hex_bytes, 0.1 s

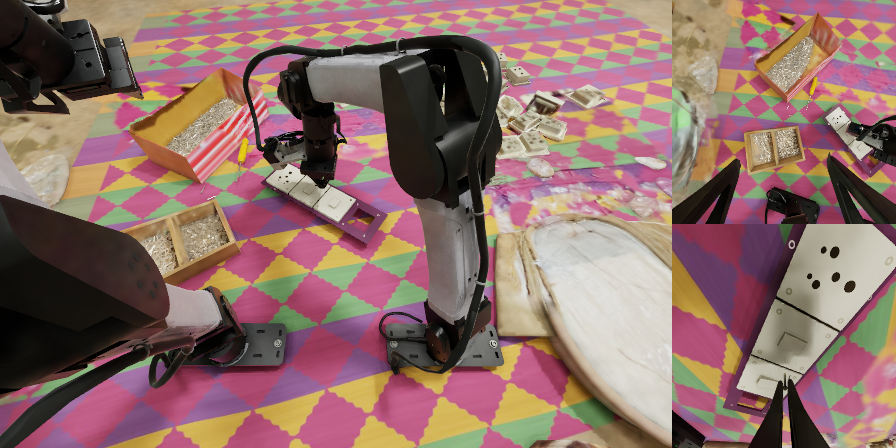R -28 490 416, 0 100 -1, 11 1 99, 3. L -311 231 340, -16 85 51, 94 -2 33, 87. Camera 560, 1 85 53, 100 -1 0

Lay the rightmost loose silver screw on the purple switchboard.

7F97FE814800800800FFF8008008008008008000A9
